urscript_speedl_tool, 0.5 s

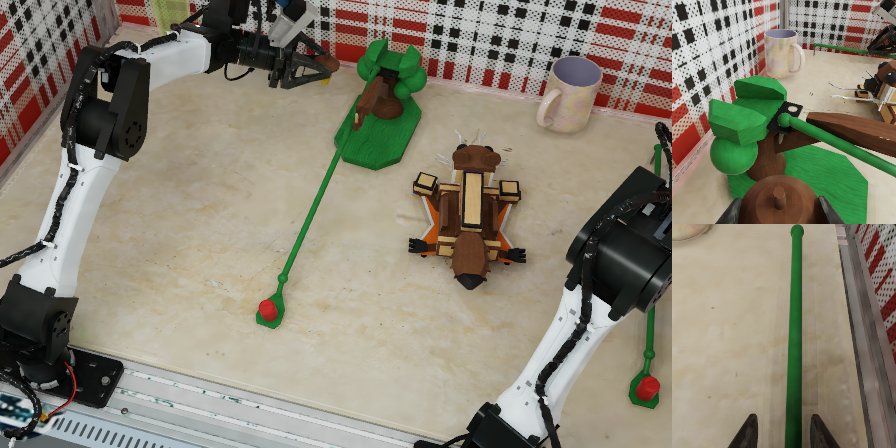R 502 905 757, 19 60 77, 97 0 -25, 31. L -17 815 1028, 96 27 3, 4 -1 -100, 45. Camera 952, 0 77 64, 100 0 0

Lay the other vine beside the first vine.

speedl(in_tool([-0.001, 0.001, 0.020, 0.01, 0.00, 0.00]), a=5) # right
rq_move(169) # right
speedl(in_tool([0.000, 0.000, 0.000, 0.00, 0.00, 0.00]), a=5) # left
rq_move(255) # left
